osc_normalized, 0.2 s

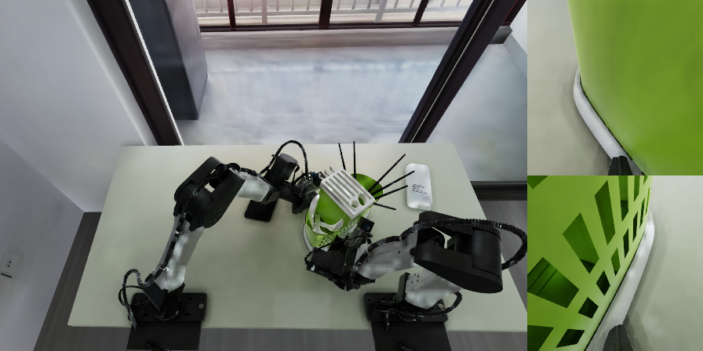R 195 -194 13, 81 -25 -54, -40 -90 -19, 0. L 299 -124 18, -14 -89 -44, -99 8 15, 0. Camera -159 33 875, 55 3 -83, 1 -100 -3

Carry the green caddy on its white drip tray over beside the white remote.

[-0.015, -0.024, 0.000, -0.019, 0.006, -0.004, 1.00, 0.041, 0.023, 0.001, 0.018, -0.005, 0.031, 1.00]
